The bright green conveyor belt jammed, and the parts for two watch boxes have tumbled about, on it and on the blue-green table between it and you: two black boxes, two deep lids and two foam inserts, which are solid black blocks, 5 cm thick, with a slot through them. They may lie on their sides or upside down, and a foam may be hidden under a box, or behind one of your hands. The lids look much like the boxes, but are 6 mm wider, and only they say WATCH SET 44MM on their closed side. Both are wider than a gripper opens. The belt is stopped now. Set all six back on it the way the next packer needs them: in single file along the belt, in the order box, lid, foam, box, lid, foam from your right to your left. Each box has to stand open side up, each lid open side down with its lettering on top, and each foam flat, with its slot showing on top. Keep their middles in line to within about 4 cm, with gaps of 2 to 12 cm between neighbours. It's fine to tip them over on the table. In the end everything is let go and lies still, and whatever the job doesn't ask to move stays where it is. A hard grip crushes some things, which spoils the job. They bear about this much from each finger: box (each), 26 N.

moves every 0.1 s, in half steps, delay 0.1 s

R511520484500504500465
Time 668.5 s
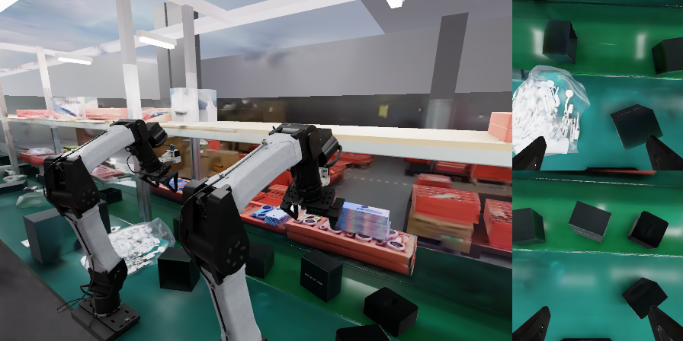C514 R538571401525588540585501447094 L420571473523589540586501448095

R520540467500508500465
R527556456502510499482
R531552458504508495500
R535546465508506493500
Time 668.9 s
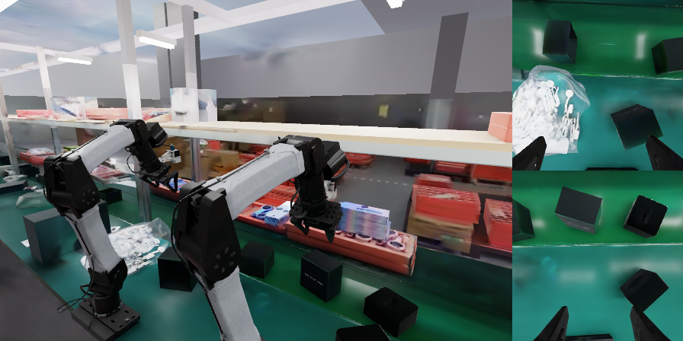C514 R541580393525590535580501440060 L420571473523589540586501448095

R538544470509504492500
R542546477509504492500
R546548484509504492500
R552546494508504490500
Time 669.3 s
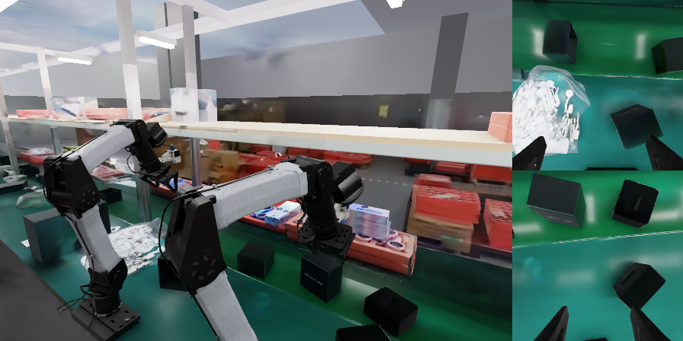C514 R546590386527590534576501435060 L420571473523589540586501448095

R558546500508504490500
R565546508508504490500
R570550512508506493500
R573554512506506494500
